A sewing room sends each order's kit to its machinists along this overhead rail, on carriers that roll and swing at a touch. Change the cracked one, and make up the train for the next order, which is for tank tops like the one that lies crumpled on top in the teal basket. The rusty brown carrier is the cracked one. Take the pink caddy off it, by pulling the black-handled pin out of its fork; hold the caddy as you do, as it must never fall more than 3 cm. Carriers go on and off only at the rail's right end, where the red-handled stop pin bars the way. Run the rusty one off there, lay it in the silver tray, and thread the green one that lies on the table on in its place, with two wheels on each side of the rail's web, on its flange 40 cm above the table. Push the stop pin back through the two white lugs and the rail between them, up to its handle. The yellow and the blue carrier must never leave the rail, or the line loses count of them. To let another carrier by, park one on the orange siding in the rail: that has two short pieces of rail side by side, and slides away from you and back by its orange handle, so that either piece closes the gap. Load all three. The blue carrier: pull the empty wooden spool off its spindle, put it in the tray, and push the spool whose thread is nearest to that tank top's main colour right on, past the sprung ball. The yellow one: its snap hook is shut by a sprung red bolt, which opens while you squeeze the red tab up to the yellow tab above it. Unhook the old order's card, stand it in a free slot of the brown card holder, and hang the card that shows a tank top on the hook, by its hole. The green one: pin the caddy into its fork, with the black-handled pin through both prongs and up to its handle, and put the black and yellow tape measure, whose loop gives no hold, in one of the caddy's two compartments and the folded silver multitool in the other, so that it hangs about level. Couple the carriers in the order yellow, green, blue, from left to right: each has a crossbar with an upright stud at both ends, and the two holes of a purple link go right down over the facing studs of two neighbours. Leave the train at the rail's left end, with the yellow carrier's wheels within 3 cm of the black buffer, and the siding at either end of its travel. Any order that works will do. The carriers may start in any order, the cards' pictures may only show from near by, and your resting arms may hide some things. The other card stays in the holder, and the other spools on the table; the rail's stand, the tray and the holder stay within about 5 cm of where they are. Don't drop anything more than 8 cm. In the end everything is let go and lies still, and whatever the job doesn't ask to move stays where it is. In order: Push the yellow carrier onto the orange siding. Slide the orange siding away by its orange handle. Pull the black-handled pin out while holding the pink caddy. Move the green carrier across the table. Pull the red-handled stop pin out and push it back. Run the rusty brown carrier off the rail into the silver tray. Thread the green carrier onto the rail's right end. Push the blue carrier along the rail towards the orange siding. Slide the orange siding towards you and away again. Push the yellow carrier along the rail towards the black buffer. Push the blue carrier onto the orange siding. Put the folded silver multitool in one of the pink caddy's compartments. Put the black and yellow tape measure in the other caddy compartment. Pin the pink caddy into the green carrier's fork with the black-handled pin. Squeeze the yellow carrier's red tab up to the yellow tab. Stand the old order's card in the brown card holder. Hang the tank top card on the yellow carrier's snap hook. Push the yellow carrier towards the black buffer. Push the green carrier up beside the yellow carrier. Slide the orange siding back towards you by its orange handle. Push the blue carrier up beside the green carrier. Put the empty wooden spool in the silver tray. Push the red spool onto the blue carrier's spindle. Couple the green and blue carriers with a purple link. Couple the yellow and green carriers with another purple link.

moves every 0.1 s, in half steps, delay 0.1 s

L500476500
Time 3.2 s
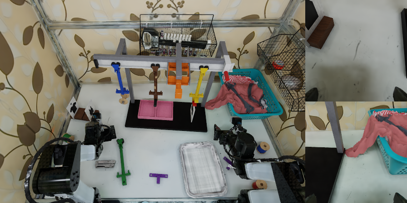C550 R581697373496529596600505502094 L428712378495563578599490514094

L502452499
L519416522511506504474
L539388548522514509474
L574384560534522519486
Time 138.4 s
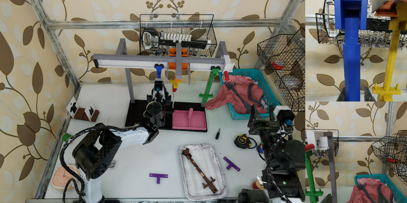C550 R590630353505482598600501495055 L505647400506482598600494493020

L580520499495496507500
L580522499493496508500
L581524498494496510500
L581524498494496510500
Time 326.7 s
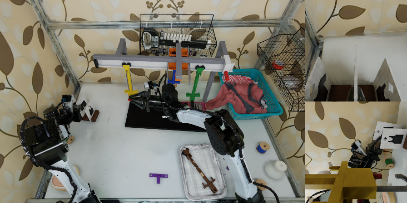C550 R463668392401499515499600500016 L393697405517533593598495483002

L496526491489496496499
L496526491490496498499
L496524491492496497499
L500522491489496496499
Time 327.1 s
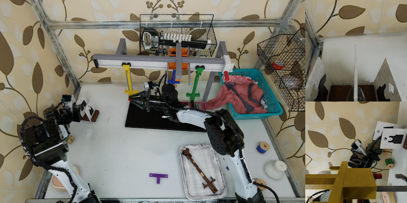C550 R463668392401499515499600500016 L393697405518533593598495483002

L504520489489496496499
L505514491488496499499
L506508490489496501499
L507496492491498504499
L509486491492498506499
L508482489492498506499
L510478488494498505499
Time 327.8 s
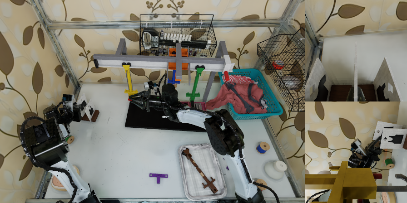C550 R463668392401499515499600500016 L393696405517536592599497483002

L510478493
L511478495501500502499
L511478495
L512478497
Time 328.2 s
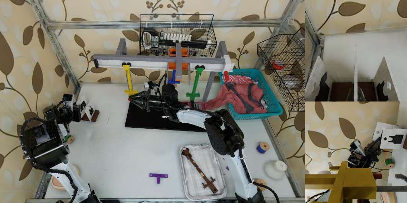C550 R463668392401499515499600500016 L393696405516538591599498484002

L512478497
L512478497
L512478497
L510480497
L508480498
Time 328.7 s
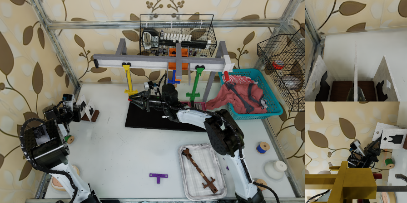C550 R463668392401499515499600500016 L393696404514539591599498485002

L505482502
L504484503505502502499
L503484505505502502499
L503484505505502502499
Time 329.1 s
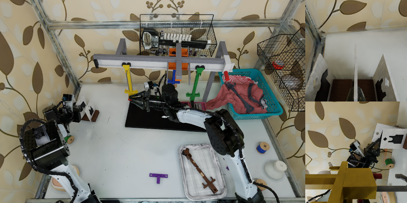C550 R463668392401499515499600500016 L393695403514539591599498486002

L501484506505502502499
L501484506505502502499
L500486504505502502499
L500486504505502502499
L500486504
L500488504
L500490504
L500490504
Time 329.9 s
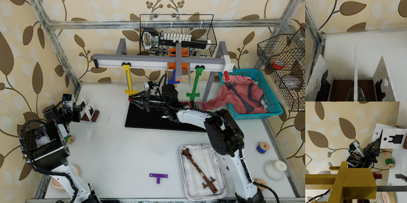C550 R463668392401499515499600500016 L393695403514539591599498485002

L500492504
L500494504
L499496503
hold
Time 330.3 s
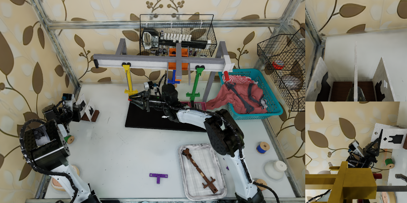C550 R463668392401499515499600500016 L393694403515538591599499485002

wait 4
L498502501
L498506501
L501510502
L500514500
L500520500
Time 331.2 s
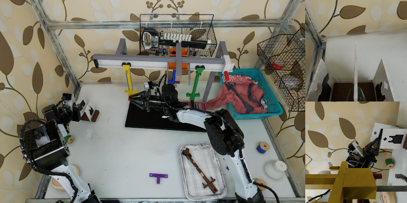C550 R463668392401499515499600500016 L393693404514536592599500485002

L500528500
L501534497
L501540497495500498499
L502546495493502499499
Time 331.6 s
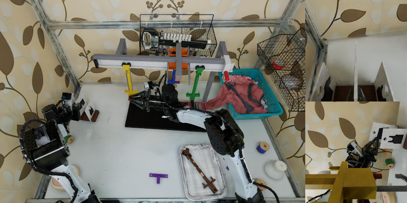C550 R463668392401499515499600500016 L393692404514535593599502485002

L502552495491500495499
L504552494489500492499
L498552492492498493499
L496552491492498493499
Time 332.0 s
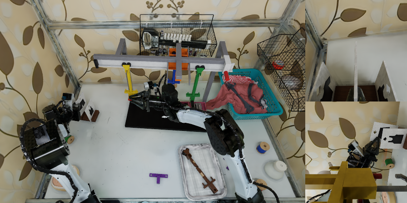C550 R463668392401499515499600500016 L393693405514535593599501484002

L494550492491498495499
L496550491492500497499
L498546492492500497499
L500544491492500497499
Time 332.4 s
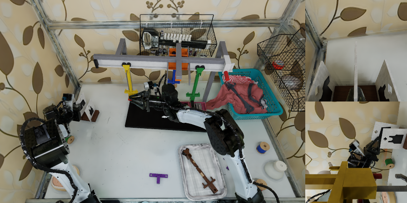C550 R463668392401499515499600500016 L393694405514534593599501484002

L500544491492500497499
L500542491492500497499
L500542491492500497499
L501540488492500497499
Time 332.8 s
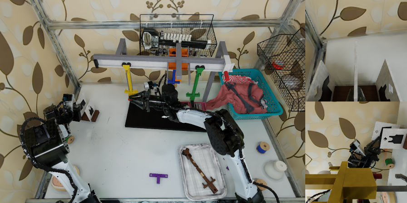C550 R463668392401499515499600500016 L393696405515535593599500484002

L499528489493500499499
L499526489492498497499
L499526489491498495499
L499524489491498495499
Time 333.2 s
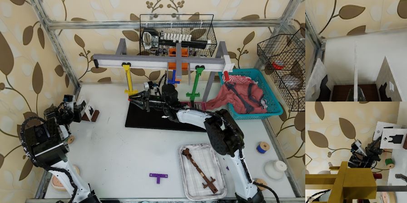C550 R463668392401499515499600500016 L393697405515534593599502483002

L500524491491498495499
L500524491491498495499
L500522491491498495499
L500522491491498495499
L498522492491498495499
L501522493491498495499
L501520493491498495499
L502518495492498497499
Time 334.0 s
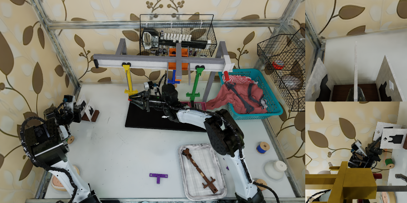C550 R463668392401499515499600500016 L393697405516534593598502483002

L502518495492498497499
L504514494491498495499
L504512494491498495499
L507504497491498495499
L510496497492500497499
L510488497491498495499
L510480497491498495499
L511474499494498496499
L510468502
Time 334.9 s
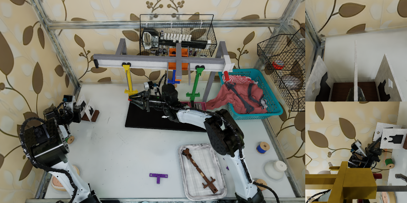C550 R463668392401499515499600500016 L393697404515537592599500484002

L509468505
L507466505
L508468507
L507472505505502502499
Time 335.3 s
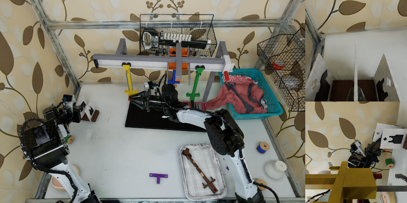C550 R463668392401499515499600500016 L393696403515539591599499484002

L508472507
L508472507505502502499
L508472507
L508472507
L510472506
L508472507
L508470507
L510472506
L509464509505502502499
L509456509505502502499
L498454505505502502499
L488456503505502502499
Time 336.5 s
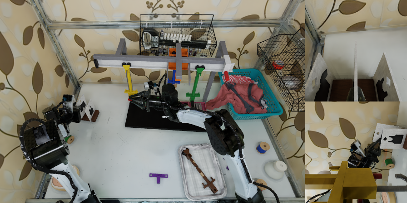C550 R463668392401499515499600500016 L393696403515539591599498484002

L486466503506502504499
L487478500509500505499
L495482504510500506499
L501490506507500505499
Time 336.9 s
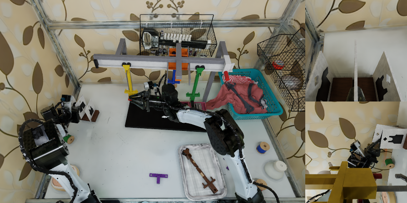C550 R463668392401499515499600500016 L392696402517539590599496483002

L498484510507500505499
L496478511506500504499
L495476512506500504499
L496478511506500504499
L496478511506500504499
L496478511507500505499
L497478512506500504499
L497478512507500505499
L497478512507500505499
L496478511506500504499
L496478511506500504499
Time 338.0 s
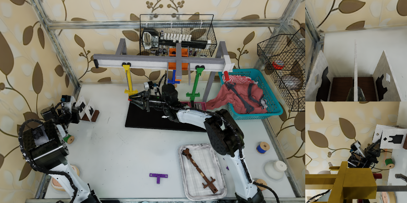C550 R463668392401499515499600500016 L392696402517539590599496483002

L496478511507500505499
L496478511507500505499
L495480509507500505499
L495480509507500505499
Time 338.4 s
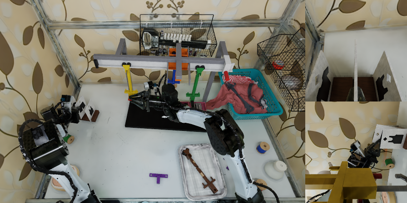C550 R463668392401499515499600500016 L392696402516540590599496484002

L497480508507500505499
L499480507506500504499
L501482506508502503499
L498482505508502503499
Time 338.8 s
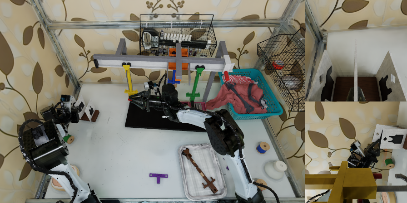C550 R463668392401499515499600500016 L391696402514540590599498486002

L500482504508502503499
L501482506508502503499
L501482506505502502499
L502488504
L503492501
L504496498
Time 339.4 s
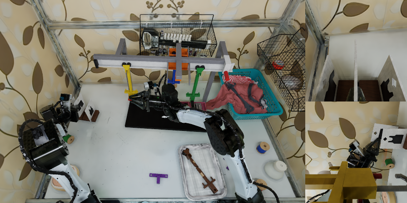C550 R463668392401499515499600500016 L390694403514538591599499486002

L504498498
L504498498
L504484500
L503472501
L512478501
L521488498
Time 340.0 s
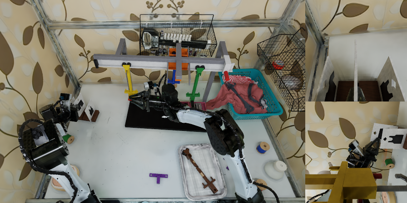C550 R463668392401499515499600500016 L390693404514538592599499485002

L522508496
L517524494
L507522492
L502516495497498499499
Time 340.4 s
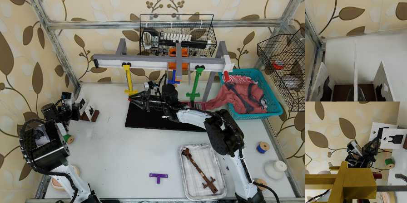C550 R463668392401499515499600500016 L393692404516537592599500483002

L500514496
L500516496
L500516496
L500516496
L500516496
L500516496
L500516496
L500514496
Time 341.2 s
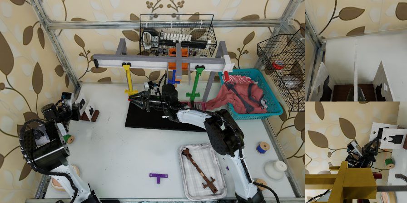C550 R463668392401499515499600500016 L393693404516537592599500483002

L499512498
L499508498
L500506500
L500504500
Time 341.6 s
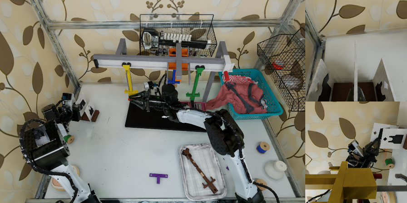C550 R463668392401499515499600500016 L393694404515538591599499484002

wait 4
L500502500
L500502500
L500508500
L502510499
